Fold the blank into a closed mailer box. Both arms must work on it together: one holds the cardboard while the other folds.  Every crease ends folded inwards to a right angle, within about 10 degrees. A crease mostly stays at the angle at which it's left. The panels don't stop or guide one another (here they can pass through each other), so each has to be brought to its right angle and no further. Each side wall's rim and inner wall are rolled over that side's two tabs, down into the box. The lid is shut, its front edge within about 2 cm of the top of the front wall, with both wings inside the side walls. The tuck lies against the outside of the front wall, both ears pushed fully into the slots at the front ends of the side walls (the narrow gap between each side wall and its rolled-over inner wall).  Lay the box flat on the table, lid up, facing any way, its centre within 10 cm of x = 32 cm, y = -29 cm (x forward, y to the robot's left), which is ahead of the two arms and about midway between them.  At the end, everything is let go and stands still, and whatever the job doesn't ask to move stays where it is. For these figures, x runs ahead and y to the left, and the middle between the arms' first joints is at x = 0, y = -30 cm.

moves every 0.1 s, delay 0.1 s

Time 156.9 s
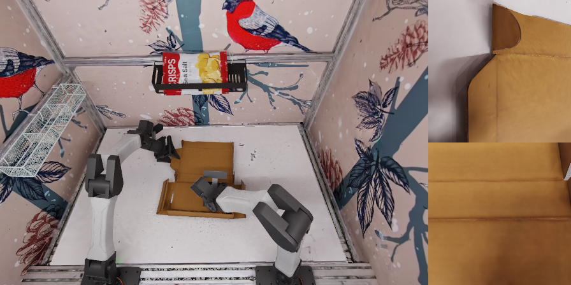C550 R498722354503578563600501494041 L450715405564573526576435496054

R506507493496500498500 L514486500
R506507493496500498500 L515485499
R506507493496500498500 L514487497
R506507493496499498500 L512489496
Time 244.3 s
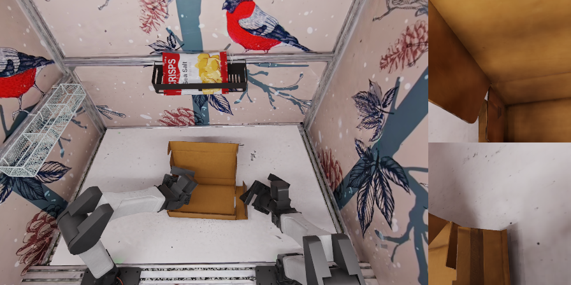C550 R531716352460561569578561491073 L453717361483567572594533492074

R495491509508502498500 L499504501500498502500
R493491511506501499500 L499504501501498502500
R491491512506501500500 L499505501501498502500
R490490513506501500500 L499505501501498502500
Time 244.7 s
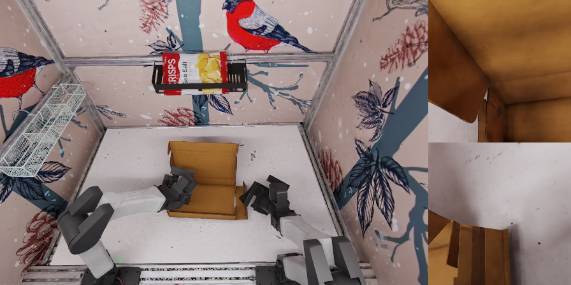C550 R530717352462560571579560492073 L453717361483567572594533492074

R491489515507501500500 L499505501501498502500
R500500500500500500500 L500500500500500500500
R500500500
R501498500
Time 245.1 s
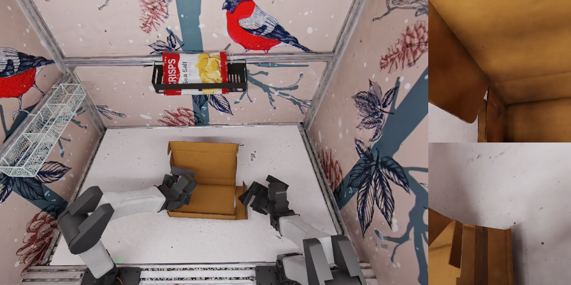C550 R530717352462560571579560492073 L453717361483567572594533492074

R500499498
R501498498
R500498498
R500498498
R501496496
R501494495 L500501500
R501491495 L500502500
R501488496 L500502500
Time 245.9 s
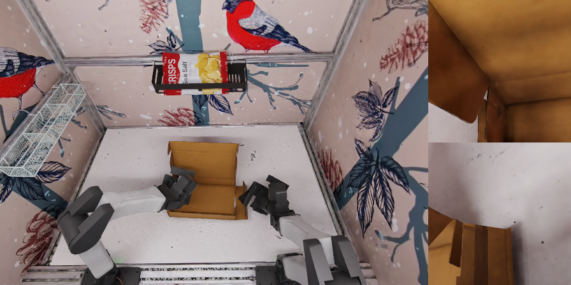C550 R530717352461560570579561492073 L453717361483567572594533492074

R500484500 L500503500
R499480504 L500504500
R498480507 L500504500
R497478510503500500500 L500504499
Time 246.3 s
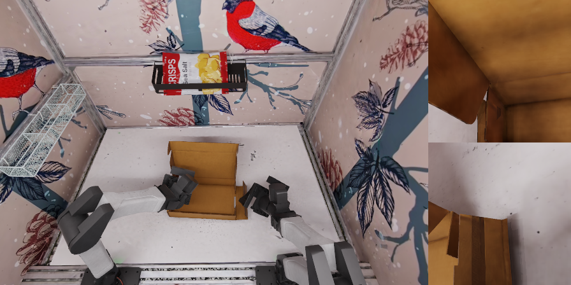C550 R530717349462562568579560490073 L453717362483567572594533492074

R496476514505500500500 L499505499
R496475515505500500500 L499505499
R494473518507500500500 L499505499
R493471520508500500500 L498506498
